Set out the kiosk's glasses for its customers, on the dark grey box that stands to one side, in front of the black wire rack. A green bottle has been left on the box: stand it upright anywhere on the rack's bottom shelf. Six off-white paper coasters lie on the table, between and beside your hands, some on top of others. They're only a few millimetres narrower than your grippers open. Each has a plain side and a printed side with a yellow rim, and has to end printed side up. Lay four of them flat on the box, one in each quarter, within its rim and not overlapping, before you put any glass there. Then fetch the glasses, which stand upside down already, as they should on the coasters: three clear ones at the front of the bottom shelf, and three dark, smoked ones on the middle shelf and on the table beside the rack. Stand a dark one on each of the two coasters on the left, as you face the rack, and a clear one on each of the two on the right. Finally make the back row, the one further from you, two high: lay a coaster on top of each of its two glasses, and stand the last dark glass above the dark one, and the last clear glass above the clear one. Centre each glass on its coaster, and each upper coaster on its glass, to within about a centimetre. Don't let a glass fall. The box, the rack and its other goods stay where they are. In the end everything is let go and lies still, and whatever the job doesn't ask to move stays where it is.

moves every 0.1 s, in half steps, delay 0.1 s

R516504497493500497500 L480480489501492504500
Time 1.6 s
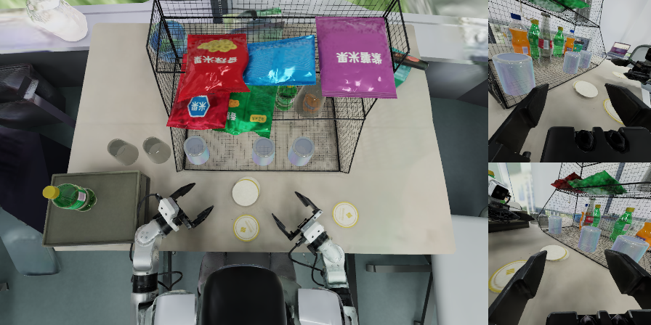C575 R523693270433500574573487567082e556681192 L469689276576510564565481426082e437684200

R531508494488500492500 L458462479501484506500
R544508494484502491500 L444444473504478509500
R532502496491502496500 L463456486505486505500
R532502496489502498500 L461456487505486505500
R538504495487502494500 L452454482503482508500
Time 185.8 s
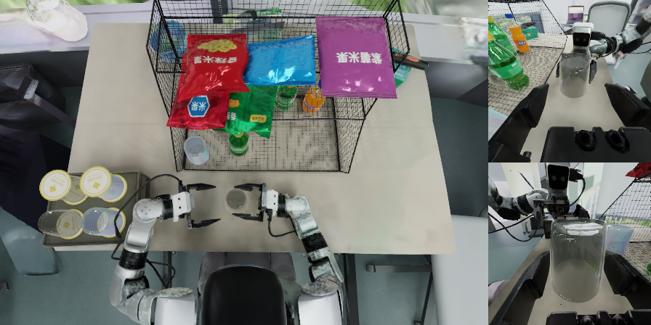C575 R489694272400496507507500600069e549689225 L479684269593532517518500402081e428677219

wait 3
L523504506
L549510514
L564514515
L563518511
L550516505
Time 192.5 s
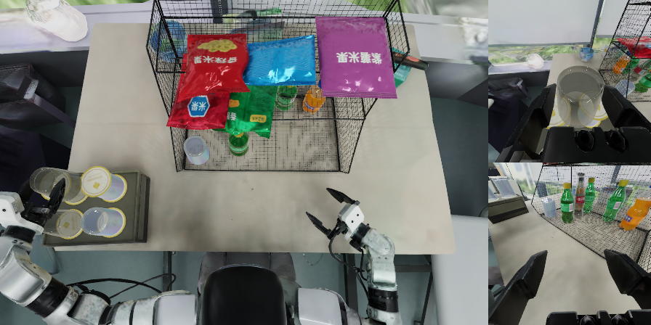C575 R546686271432532566570501572081e570668195 L389648279505531595600499496059e417652211

R532500498498514498500 L457514508496486503490
R532502498497512496500 L463514507496488503490
R528500499498510498500 L470512503496488503490
R524502498498510498500 L476510502498490502490
R524502498498510498500 L480506504498492502490
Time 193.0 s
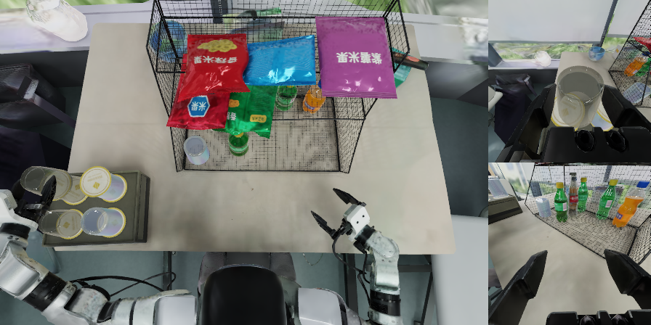C575 R549685271436533569573501568081e570668194 L382651281496532595600499504059e417651213

R522502498500508498500 L480506504498494502490
R520500498500508498500 L480508502496494503490
R522500498500508498500 L480504502497494505490
R520502498498508498500 L486502502497496505490
R518502499498506498500 L492500501
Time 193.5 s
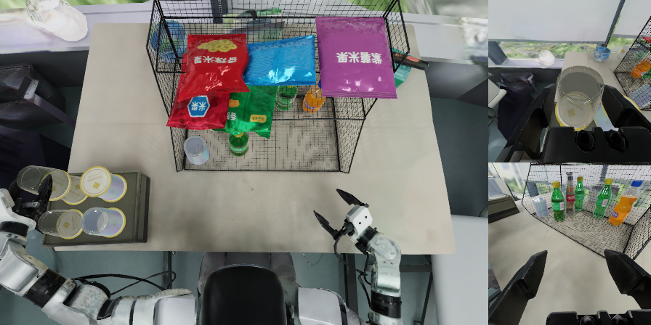C575 R551685271438533571575500566081e569667193 L378653282493532594600498508059e417650215

R516502497 L496498499
R516502497 L498496498
R514502498 L498494498
R514502498
R510502498
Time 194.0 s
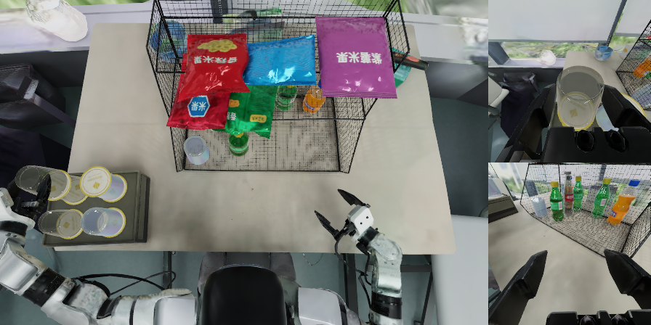C575 R552685270439534571576501565081e569667193 L378652282492532594600500508059e417650215

R506500499
hold
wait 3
L500506500
L502512500
L502514502
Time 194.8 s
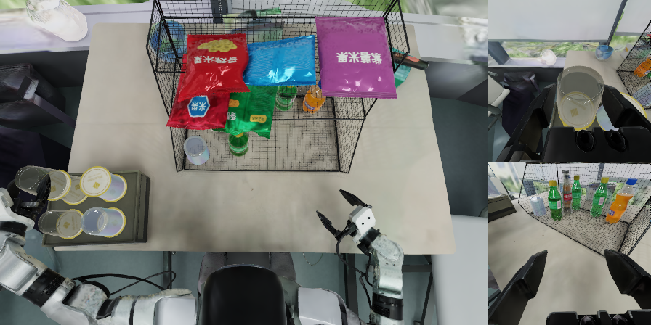C575 R552685270440534572577501564081e569667192 L378653281492533594600501508059e417650215

L502514502
L500508502
L502504500
L500502500502498498524
L500502500502498498524
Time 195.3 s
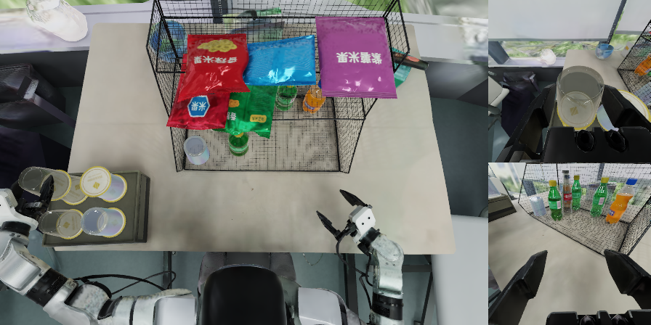C575 R552685270440535572577501564081e569667192 L378654281492533594600501509066e417651215

L500504500502500498516
L502504500
hold
hold
hold
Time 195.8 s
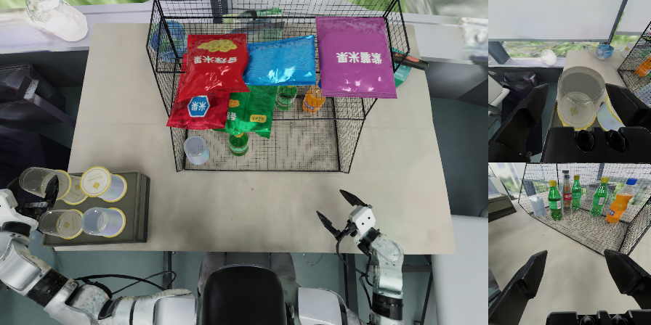C575 R552685270440535572577501564081e569667192 L378655281491532594600500509081e417652214

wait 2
L501486482
L503472463
L515440479508498497500
L526406510519496494500
L532416541523494490500
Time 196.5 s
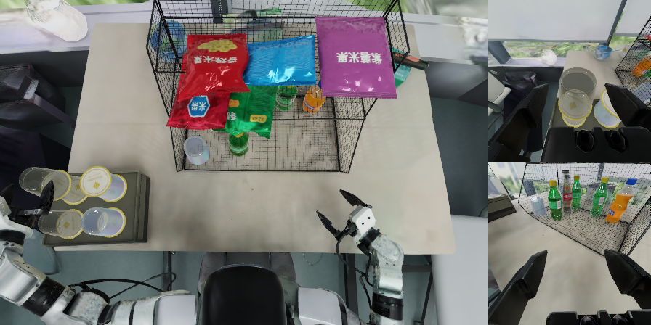C575 R552685270440535572577501564081e569667192 L380647278490529595599499510081e417650212

L533438557521496490500
L532458565517496491500
L522480545507498493500
L538496540503498495500
L552502539505496495500
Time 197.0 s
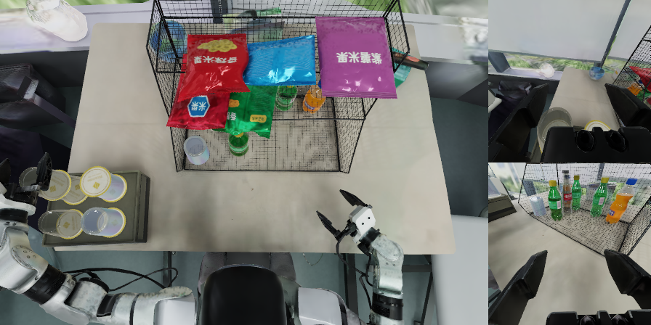C575 R552685270440535572577501564081e569667192 L385637289488518598599491514081e417650218

L572498548509498496500
L550496532506500497500
L552510517
L558526508
L577528509
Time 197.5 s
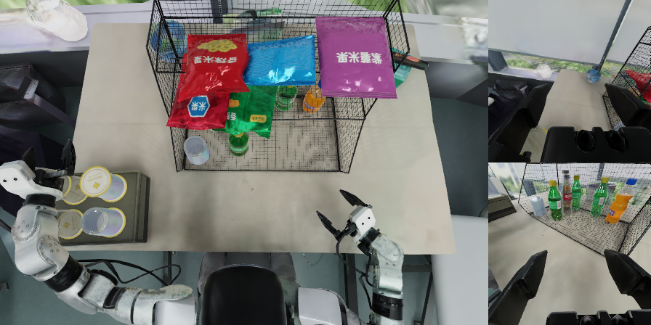C575 R552685270440535572577501564081e569667192 L398640296488515598598488514081e419657220

L556514504
L555516502
L562522503500500500500
L576532505
L556520504
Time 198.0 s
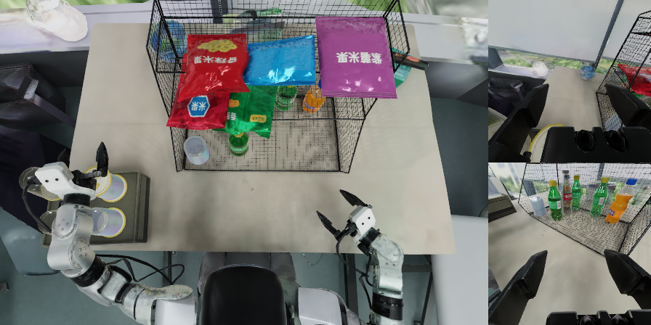C575 R552685270440535572577501564081e569667192 L412646297487516598598488515081e422667222

L558522504498502502500
L564528505
L578536506
L558524504
L558522504498502500500
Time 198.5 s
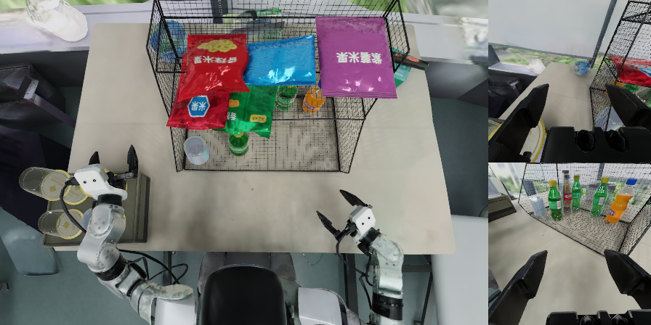C575 R552685270440534572577501564081e569667192 L425653297487517598598489514081e427675224

L566526506
L581536508
L560524505
L558522504498504502500
L562530503
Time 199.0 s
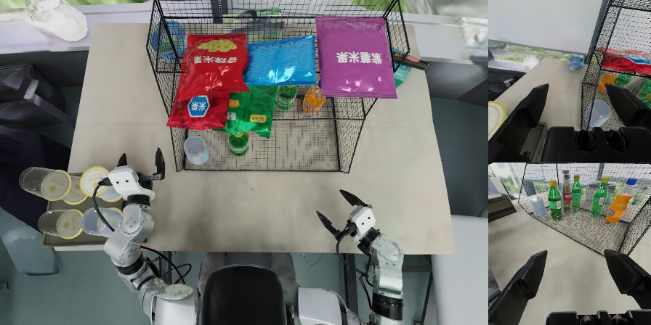C575 R552685270440534572577501564081e569667192 L437659298488519598598489514081e433681226

L576538505496504501500
L556524504
L555530500493508505500
L562534497489512506500
L576544492485516507500
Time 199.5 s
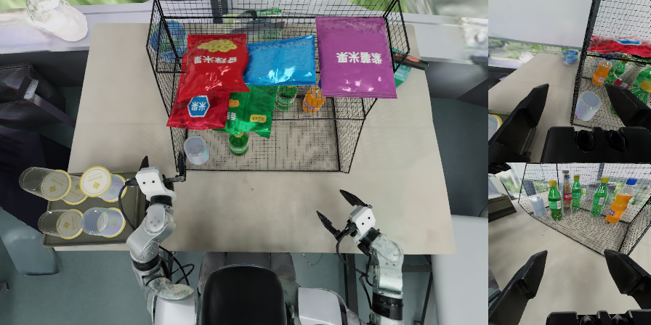C575 R552685270440534572577501564081e569667192 L450666298491523597599491511081e438684227

L556534494489512504500
L555534492485516507500
L557544488477518510500
L555542488479520508500
L551552499476504504500e521506517
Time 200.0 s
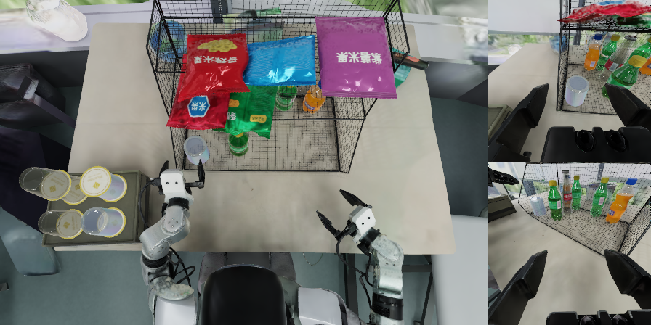C575 R552685270440534572577501564081e569667192 L461676295499537593600499502081e442686229

L546562510476488502500
L541550511480490502500
L523542516486480502500
L511536525490468502500
L510538531492460499500
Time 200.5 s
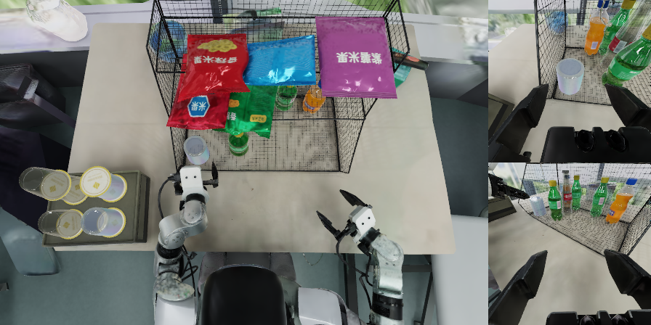C575 R552685270440534572577501564081e569667192 L466686298487548586599500515081e449688232

L504534532494458501500
L504520522498472502500
L504514520498474502500
L504510522500476500500
L508510523500476498500e550496515
